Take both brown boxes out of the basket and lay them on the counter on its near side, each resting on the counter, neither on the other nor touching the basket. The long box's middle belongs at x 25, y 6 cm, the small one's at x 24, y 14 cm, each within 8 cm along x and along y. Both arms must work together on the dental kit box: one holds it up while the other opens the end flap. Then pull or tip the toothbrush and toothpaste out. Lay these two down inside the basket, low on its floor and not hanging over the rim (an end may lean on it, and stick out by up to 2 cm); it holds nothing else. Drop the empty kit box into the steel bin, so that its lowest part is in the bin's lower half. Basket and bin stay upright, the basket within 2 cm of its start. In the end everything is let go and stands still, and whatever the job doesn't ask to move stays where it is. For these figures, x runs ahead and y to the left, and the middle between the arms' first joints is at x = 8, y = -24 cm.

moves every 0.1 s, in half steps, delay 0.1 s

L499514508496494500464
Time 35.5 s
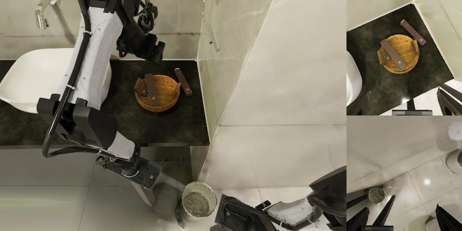C556 R631599306518589543591501459092 L480601374520587545588504452092

L496526516492486501464
L493562537482468502484
L489588559476452501500
L487614573468438502500
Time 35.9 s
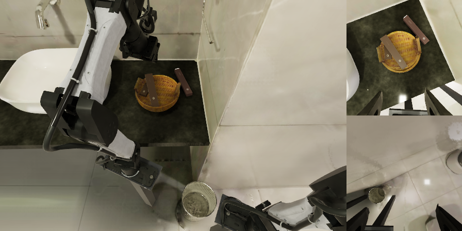C556 R631599306518589543591501459092 L480610379515591539593501463056

L484622577464430502500
L482626578466426502500
L480626578468424502500
L484628566477438503500
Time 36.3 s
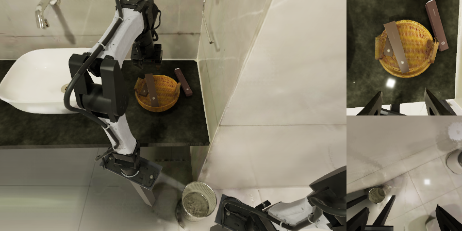C556 R631599306518589543591501459092 L480632391503598519600498495056

L482628560488452502500
L483602538496470501500
L483582520496482501500
L489544511500490502500
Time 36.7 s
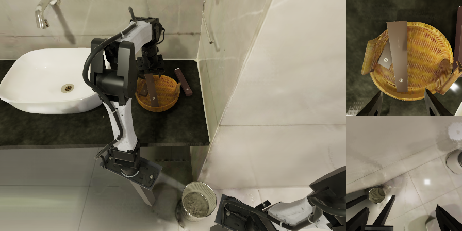C556 R631599306518589543591501459092 L479651399499599513599499514056

L491520509
L491506507
L491504507
L491504507
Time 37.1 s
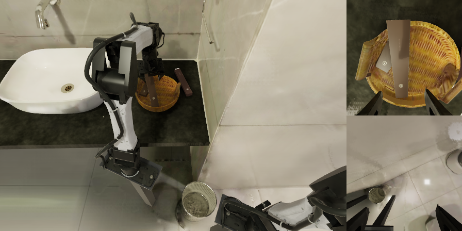C556 R631599306518589543591501459092 L478653399499599513599499515056

L491504507
L493504505
L496504503
L498504502
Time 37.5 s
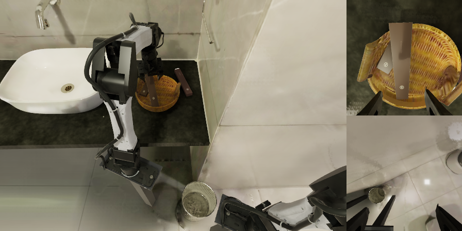C556 R631599306518589543591501459092 L478653400498599514599500516056

hold
hold
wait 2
L498524504
L495546505
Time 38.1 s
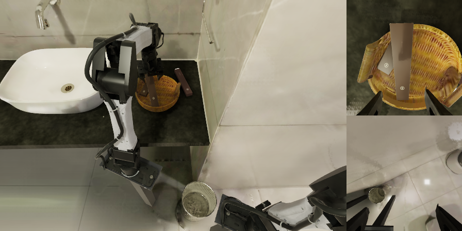C556 R631599306518589543591501459092 L477654401498599515599500516056

L492568503
L490576503
L492562501
L496548500
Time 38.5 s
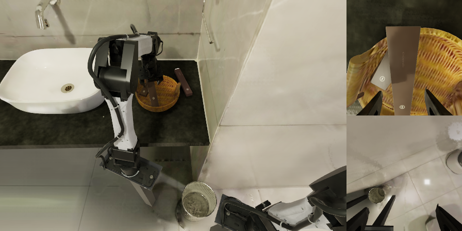C556 R631599306518589543591501459092 L476667402498599514598500518056

L500522500
L502508500
hold
hold
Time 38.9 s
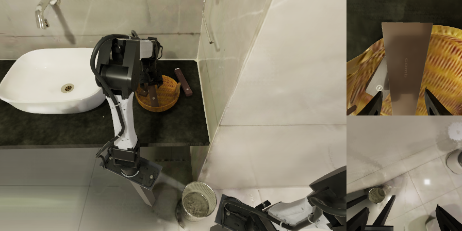C556 R631599306518589543591501459092 L476670402497599513598500518056

hold
L502498500500504500463
L502498500500504500463
L502500500500504500483
L502500500500502500490
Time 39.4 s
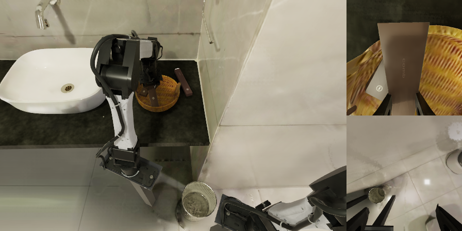C556 R631599306518589543591501459092 L476670402497599513598500517030

L502500500500502500490
L502500500500500500490
L499484508
L498470516
L497432522
